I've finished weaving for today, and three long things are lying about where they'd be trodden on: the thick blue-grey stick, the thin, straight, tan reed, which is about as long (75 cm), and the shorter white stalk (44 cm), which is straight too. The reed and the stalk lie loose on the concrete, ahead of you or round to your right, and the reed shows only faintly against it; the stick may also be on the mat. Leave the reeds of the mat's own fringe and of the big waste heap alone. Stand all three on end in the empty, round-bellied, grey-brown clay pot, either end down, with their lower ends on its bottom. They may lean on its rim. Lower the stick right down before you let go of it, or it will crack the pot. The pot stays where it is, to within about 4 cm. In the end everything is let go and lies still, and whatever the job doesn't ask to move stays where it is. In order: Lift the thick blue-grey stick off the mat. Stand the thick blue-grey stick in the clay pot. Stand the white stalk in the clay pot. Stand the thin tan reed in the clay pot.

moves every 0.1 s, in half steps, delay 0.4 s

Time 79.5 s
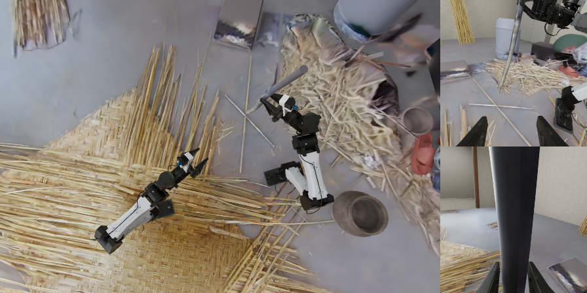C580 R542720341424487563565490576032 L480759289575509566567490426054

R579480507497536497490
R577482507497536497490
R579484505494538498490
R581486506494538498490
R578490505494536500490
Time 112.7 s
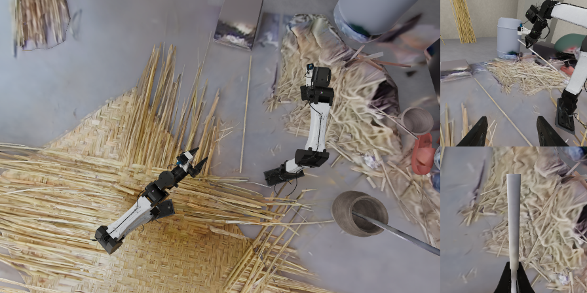C580 R608773365524586545596471504007 L479759290574509567567489427054

R578366426547524471494
R576368421548526470494
R572366418546526467494
R569366415545526465494
R566362412543526464494
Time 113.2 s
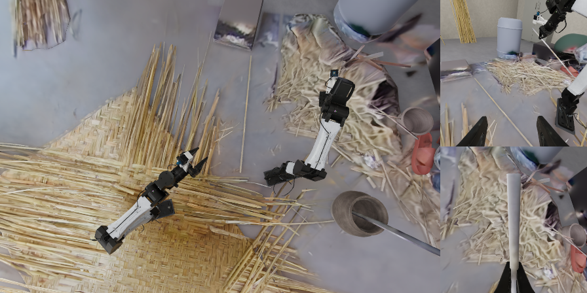C580 R625755354541571557591462483007 L479759290574509567567489427054

R560364409541528464494
R555364405540528461494
R548360401538528459494
R543354396537528456494
R519376424530518465494
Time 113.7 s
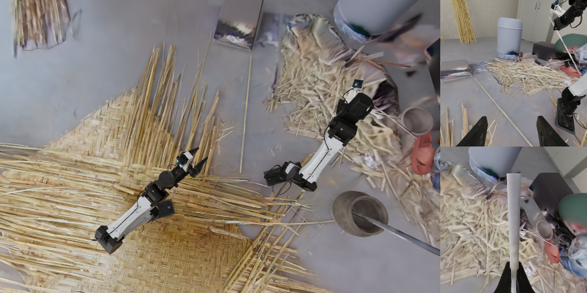C580 R642739338563552557577453458007 L479759290574509567567489427054

R513376421529520462494
R514376412529524462494
R518376395529530462494
R512376395527530462494
R501380407525526461494
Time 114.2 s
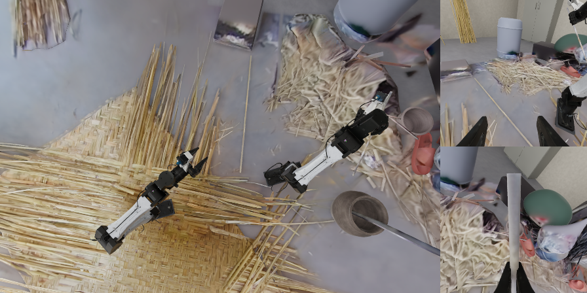C580 R654727324579536549561448440007 L479759290574509567567489427054

R498388410523526463494
R496392408523526463494
R491396412522524465494
R481404435519518468494
R475412448519514470494
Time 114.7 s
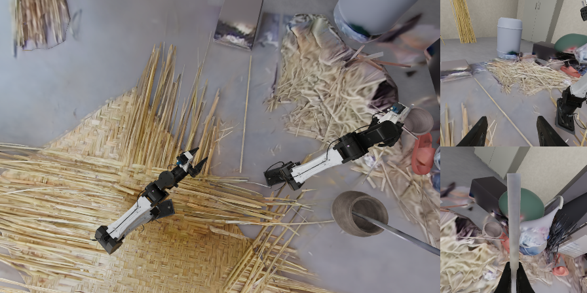C580 R665718307592524532540447425007 L479759290574509567567489427054

R474416451518512472494
R477422448518514474494
R474426451518512474494
R473428463517510476494
R472430467517508476494
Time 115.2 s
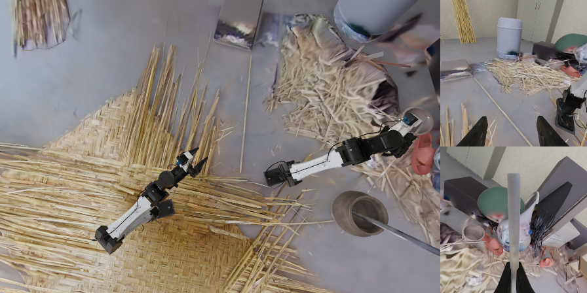C580 R670713294597516518524448418007 L479759290574509567567489427054

R471434471515506477494
R471434469515508477494
R472436472513506477494
R471438476512506478494
R470440479512504478494
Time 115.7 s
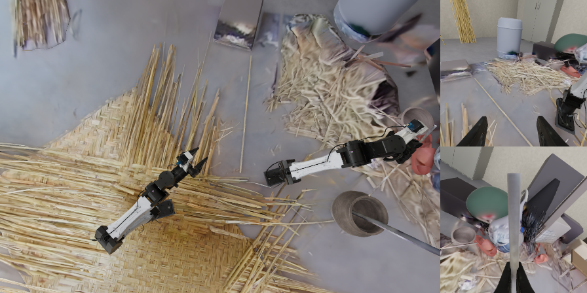C580 R671711288598513512517450415007 L479759290574509567567489427054

R468444487512502480494
R468444487512502480494
R468444489510502480494
R468444489510502480494
R468448489509502482494
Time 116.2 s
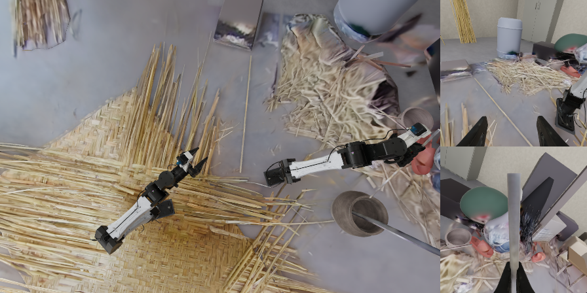C580 R672710286599511510514450414007 L479759290574509567567489427054

R470456490506500485494
R479468494505500491494
R492486500
R503504503
R509516505
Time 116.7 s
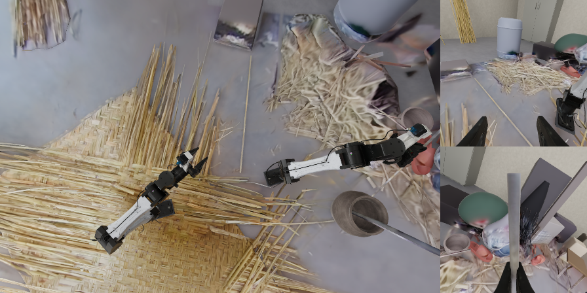C580 R669704285599504509510453412007 L479759290574509567567489427054

R509516505
R509516505
R508516502
R506514502
R502510501
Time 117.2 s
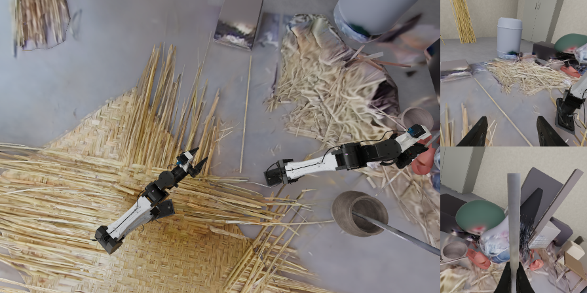C580 R667701284600500509508454412007 L479759290574509567567489427054

R502510501
R502508501
R502506501
hold
hold
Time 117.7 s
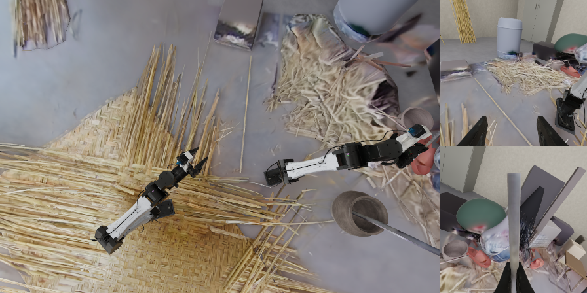C580 R668702285600502510509454412007 L479759290574509567567489427054

hold
R506494471503510497494
R514490440508518494494
R514488440508518494494
R516482436511518491494
R518480434511516489494
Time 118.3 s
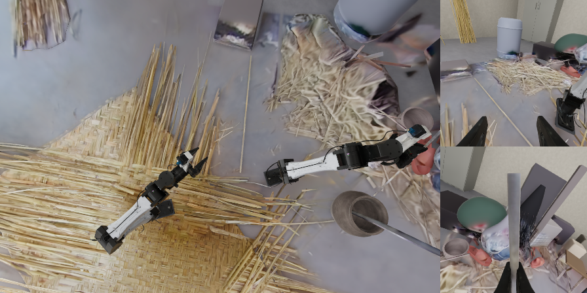C580 R668703284600503509510454412007 L479759290574509567567489427054

R520480429511518489494
R521486423513520489494
R523490425515518490494
R521492429517516490494
R521504429520516489494
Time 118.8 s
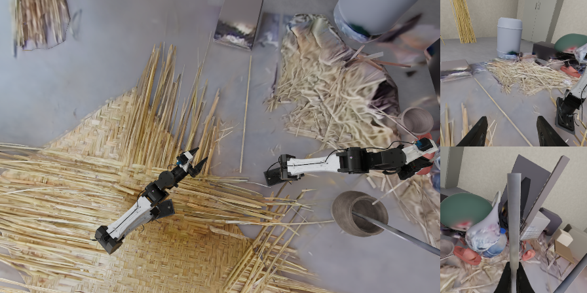C580 R671703268600501492494458409007 L479759290574509567567489427054

R523516432522514489494
R522520435521512491494
R519526445521510491494
R518536455519510491494
R518546464517508492494
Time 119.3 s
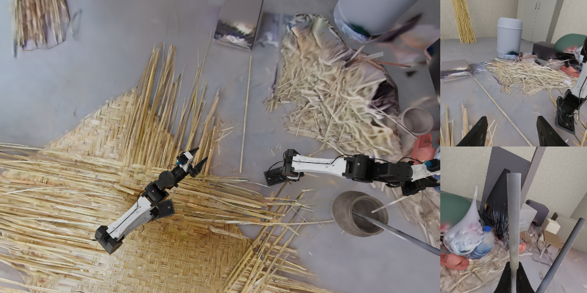C580 R676706252598501479480467408007 L479759290574509567567489427054

R513548468515508492494
R504536470511510489494
R501526475510510486494
R502528471508512486494
R505532468508512488494
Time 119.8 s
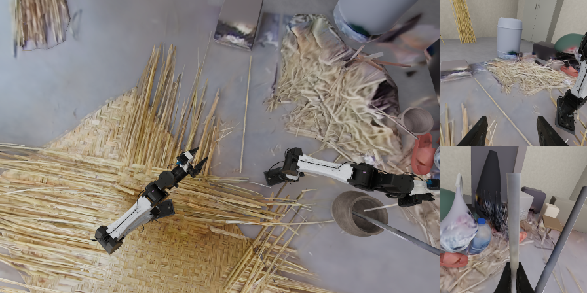C580 R682723241595510471474479406007 L479759290574509567567489427054

R503534466507514489494
R504536464509514490494
R504538464509514490494
R504538462509514490494
R508542463508514492494
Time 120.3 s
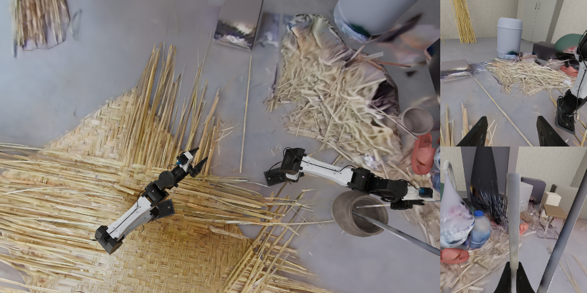C580 R684736237594513469470485406007 L479759290574509567567489427054

R511546461508514492494
R514548462508514494494
R515556461508514494494
R515556459508514494494
R513550460506514493494
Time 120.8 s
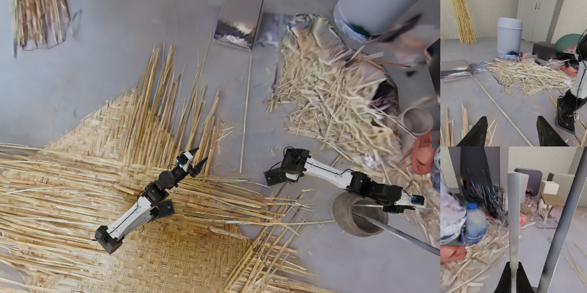C580 R685750232592517464465492407007 L479759290574509567567489427054

R512544462506514493494
R509534467504512493494
R508526471504512493494
R505520472502510492494
R504506478500510494494
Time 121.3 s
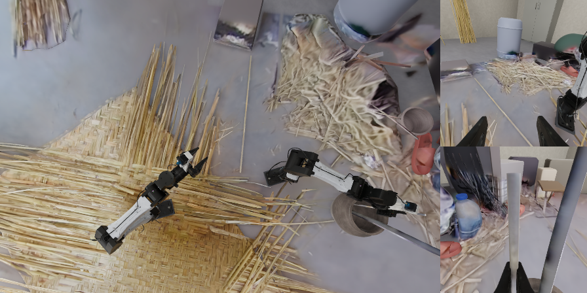C580 R688766226589523461460497408007 L479759290574509567567489427054

R503504480500508494494
R503504482500508494494
R503508482500508494494
R503512482501508496494
R501510482501508496494
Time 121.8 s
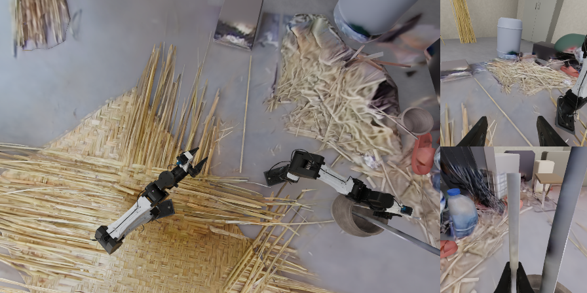C580 R689772224588524459458499409007 L479759290574509567567489427054

R501508482501508496494
R501508482501508496494
R500504484499508498494
R502504486499506498494
R502504486499506498494
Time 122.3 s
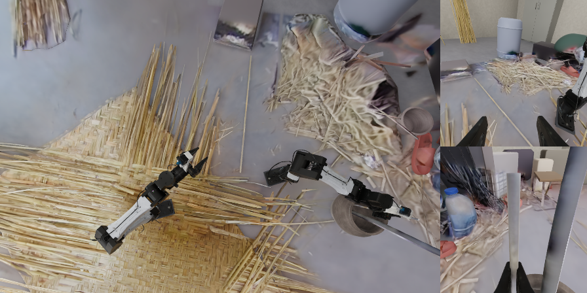C580 R690776223587524458457501410007 L479759290574509567567489427054

R501504488499506498494
R501504488499506498494
R501504488499506498494
R501504488
R498502491
R498504493
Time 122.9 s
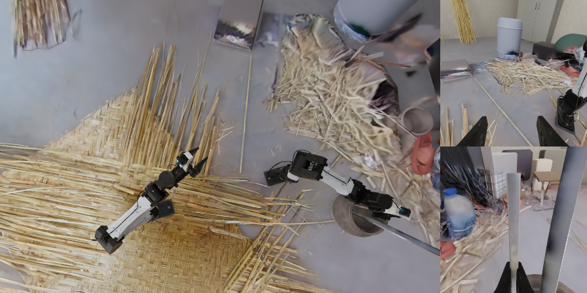C580 R690776222587524457456501410007 L479759290574509567567489427054

R497502497
hold
hold
hold
R500502500499500502528
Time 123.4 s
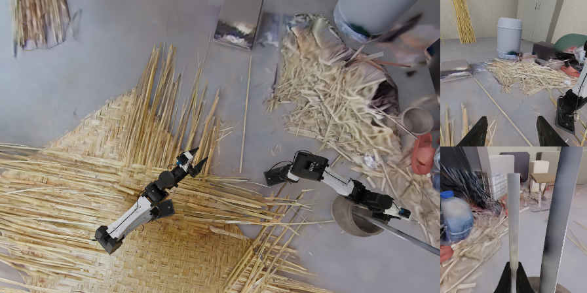C580 R690776221587522455454502411007 L479759290574509567567489427054

R500502500499500502528
R500502500499500502521
hold
R501498504
R501496504
R476490518
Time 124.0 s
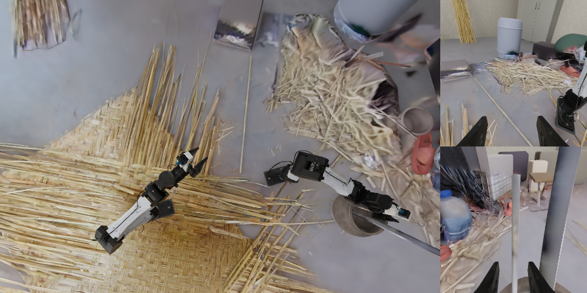C580 R690777220586523455453501412034 L479759290574509567567489427054

R449484534
R440478537500498500500
R444474553499494502500
R455486566498490508500
R459510574500488515500
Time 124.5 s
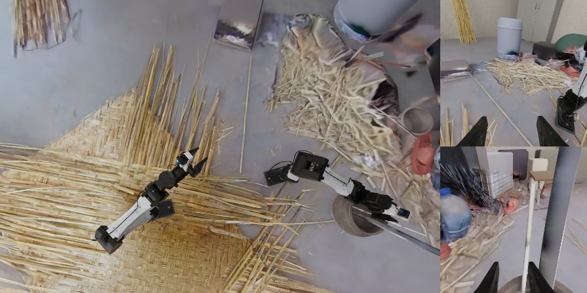C580 R685778222585525455453501412034 L479759290574509567567489427054

R468526578500486523500
R474532580499484527500
R481534576499484527500
R479538575498482529500
R477540575498482529500
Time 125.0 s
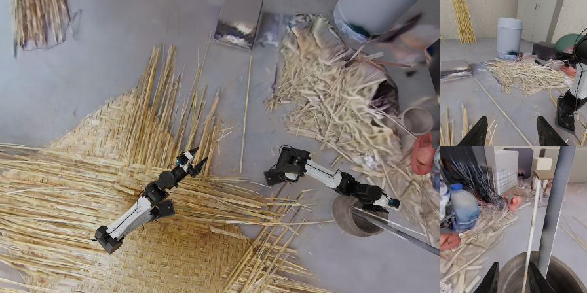C580 R678775233587527459458498409034 L479759290574509567567489427054

R476534572497484526500
R474534574497482526516
R472534573497482526516
R473532567497484526509
R471536569497484526500
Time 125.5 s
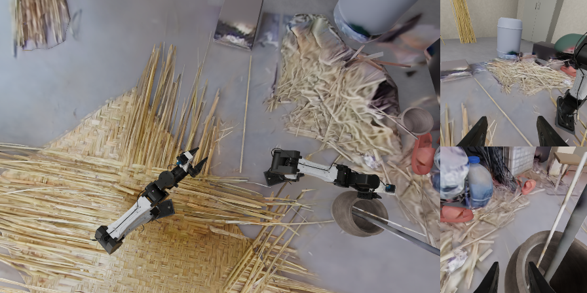C580 R675784251585544472473491404038 L479759290574509567567489427054

R469534568498484524500
R469530566498484522500
R467532566500484523500
R466534565499486525500
R467536566499486525500
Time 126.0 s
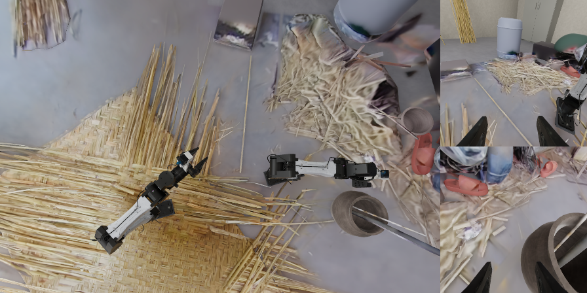C580 R670793266579559483490485402050 L479759290574509567567489427054

R466540565499486525500
R464538565499488525500
R464536565500488523500
R462536564499488525500
R460536562499488525500
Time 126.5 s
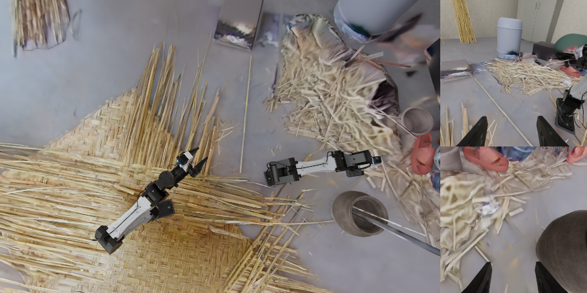C580 R665801279570571491505482402050 L479759290574509567567489427054

R458532561498488524500
R456528563498488522500
R456526563499488520500
R455526560497490520500
R453526560497490520500
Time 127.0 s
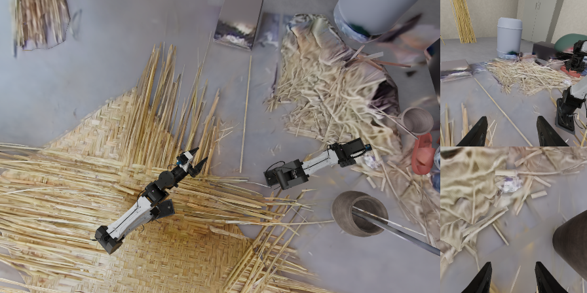C580 R657811293557582497522482404050 L479759290574509567567489427054

R450526561496488522500
R449524559497488520500
R445524557497488520500
R440524558497488520500
R439524558496488522500
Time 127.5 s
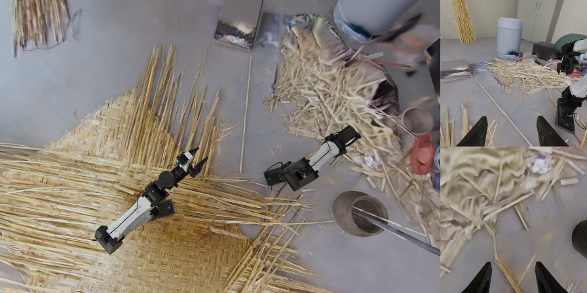C580 R646820307543590501538482409050 L479759290574509567567489427054

R436522559496488522500
R432522558496486522500
R431520556498486522500
R427520553496486522500
R426518552496486522500
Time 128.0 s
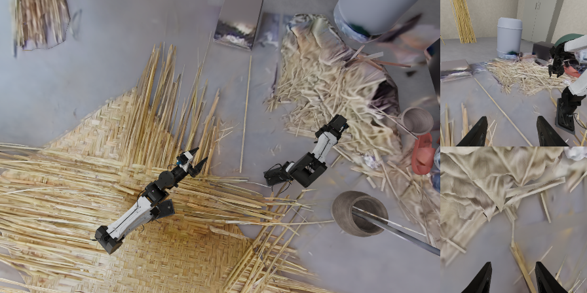C580 R636826317533594500550483415050 L479759290574509567567489427054

R424518552494486521500
R422516549494486521500
R418514548492486521500
R420512542493488519500
R416510541493486519500
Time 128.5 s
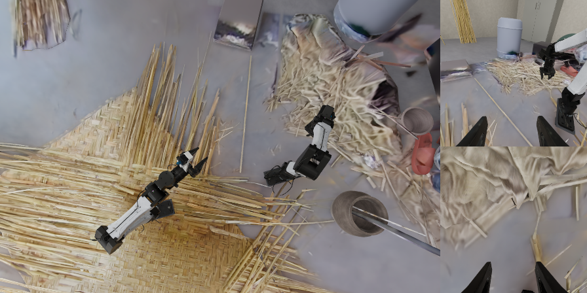C580 R623832329523597501564486424050 L479759290574509567567489427054

R417510539491486518500
R417510537491486516500
R416510535489486516500
R412510532489486516500
R415510531490486514500
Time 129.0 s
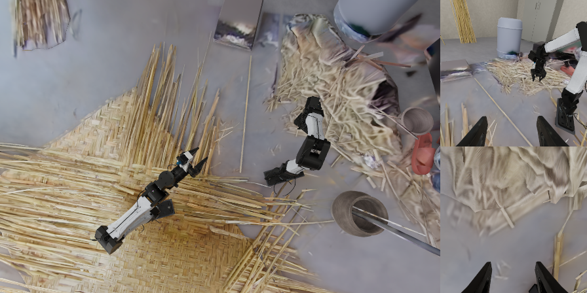C580 R609836339514599499574489434050 L479759290574509567567489427054

R413510528490486514500
R414510526491486512500
R416508525489486511500
R415508524489486509500
R413510524489486509500
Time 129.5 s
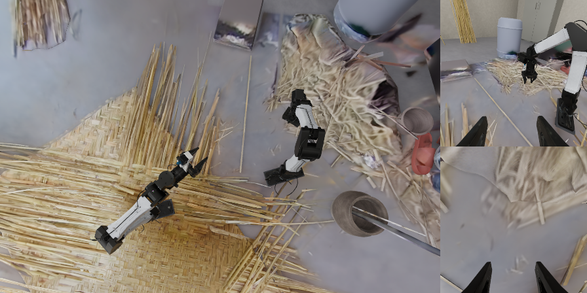C580 R593839348508600497584492446050 L479759290574509567567489427054

R414510520490486508500
R414510518492486508500
R414510518492484506500
R417510517492484506500
R415512516492484506500
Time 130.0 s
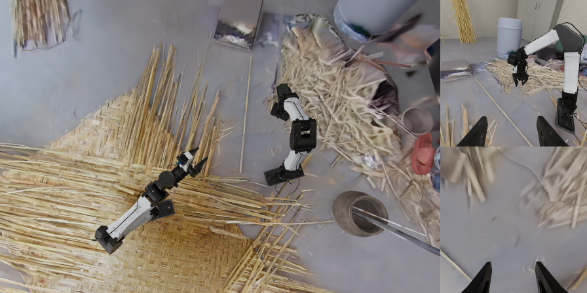C580 R577842356504600496590495458050 L479759290574509567567489427054

R413514514493484504500
R416514512493484504500
R414514510495484505500
R419514509495484505500
R426514505495486503500
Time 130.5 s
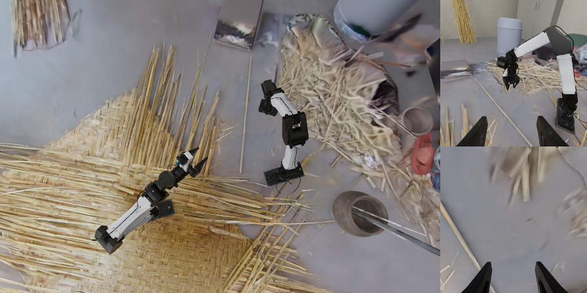C580 R561845363502600497596497471050 L479759290574509567567489427054

R441510503495490503500
R453508497493492502500
R460508495493494502500
R462508494493494502500
R466508489494494500500
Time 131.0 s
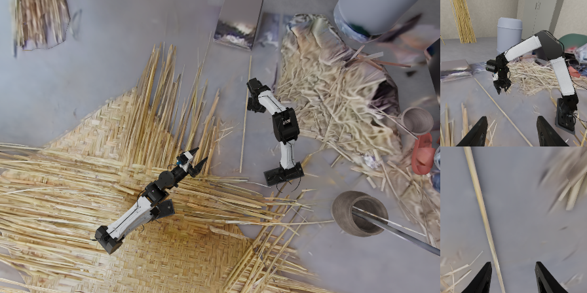C580 R546848367501600500599499483050 L479759290574509567567489427054

R470506490494494500500
R474506491494496500500
R475506493494496500500
R475506491494496500500
R476506489494496500500
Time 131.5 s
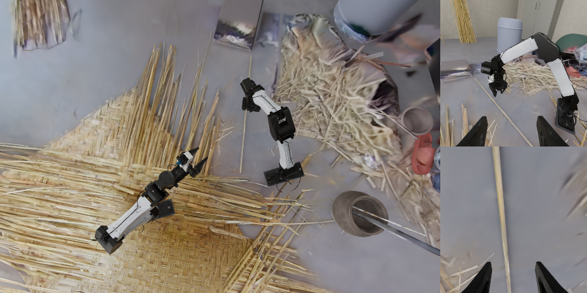C580 R539849369500600501599500488050 L479759290574509567567489427054

R482504489494496500500
R487504488494498500500
R491504489492500500500
R492504490492500500500
R492502490494500500500
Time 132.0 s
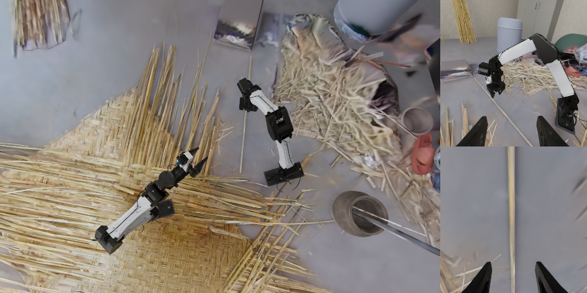C580 R536849369500600501600500490050 L479759290574509567567489427054

R494502486492500500500
R494502486494500500500
R495502488
R498502493
hold
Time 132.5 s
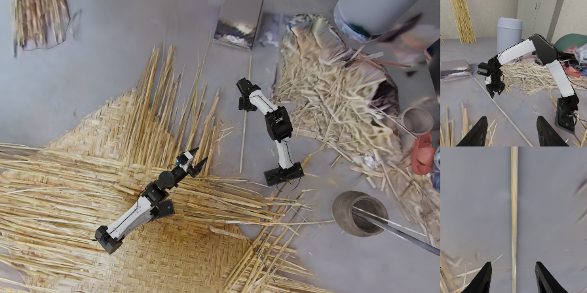C580 R536850369500600501600500490050 L479759290574509567567489427054

hold
hold
hold
hold
R501530502
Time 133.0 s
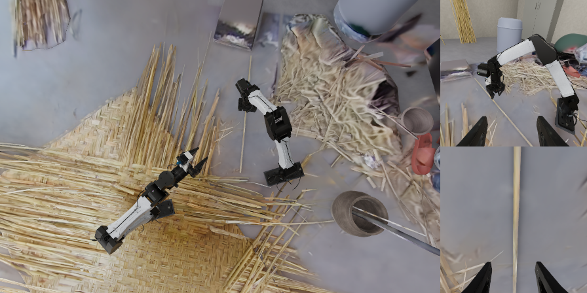C580 R535850368500600498600500491050 L479759290574509567567489427054

R504558501
R504558501
R507562498
R503554503
R503550505
R503538503
R504534501
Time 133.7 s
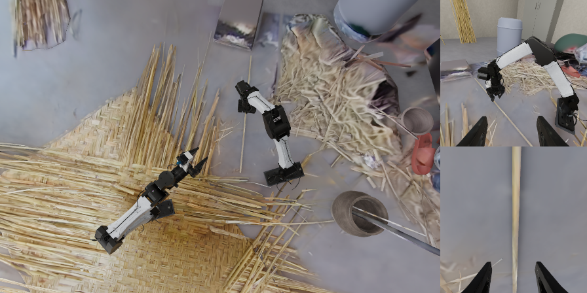C580 R536858367500600497600499490050 L479759290574509567567489427054

R501528502
R502530501
R505530497
R505526495
R505524495
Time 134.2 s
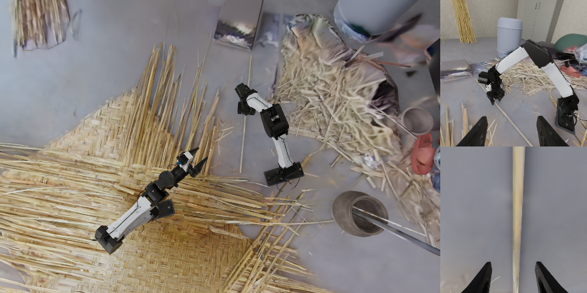C580 R535864368500600498600500490050 L479759290574509567567489427054

R505524497
R505526497
R505522495
R506516493
R508516494
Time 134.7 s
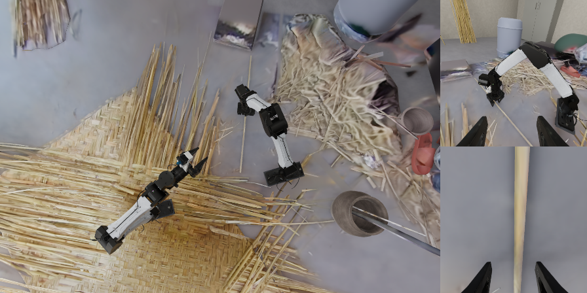C580 R535868368499600499600500490050 L479759290574509567567489427054

R508516494
R508516492
R508516492
R508516492
R508516492498498499460
R506516491498498499460
R508516492497498497469
R509516490497500497490
R508516492497500497493
